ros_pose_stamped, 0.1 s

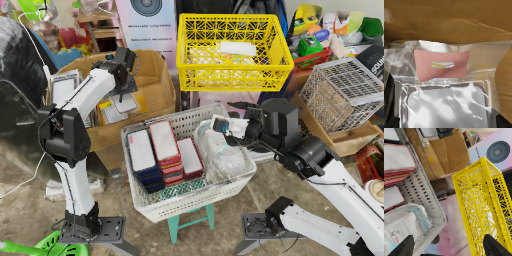R 233 -138 1001, 73 54 -41, 61 -25 75, 75. L 487 258 863, 51 35 -78, 42 -90 -13, 83. Camera -170 -26 1528, 57 -1 -82, -2 -100 0
right_pose: {position: {x: 0.2328, y: -0.1381, z: 1.0012}, orientation: {x: 0.584, y: 0.604, z: 0.535, w: 0.088}}
right_gripper: {position: 0.0752}
left_pose: {position: {x: 0.4873, y: 0.2580, z: 0.8625}, orientation: {x: -0.927, y: -0.183, z: -0.302, w: 0.129}}
left_gripper: {position: 0.0829}

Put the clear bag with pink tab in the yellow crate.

right_pose: {position: {x: 0.2329, y: -0.1021, z: 1.0104}, orientation: {x: 0.486, y: 0.657, z: 0.563, w: 0.121}}
right_gripper: {position: 0.0748}
left_pose: {position: {x: 0.4879, y: 0.2403, z: 0.8957}, orientation: {x: -0.940, y: -0.073, z: -0.332, w: 0.039}}
left_gripper: {position: 0.0729}
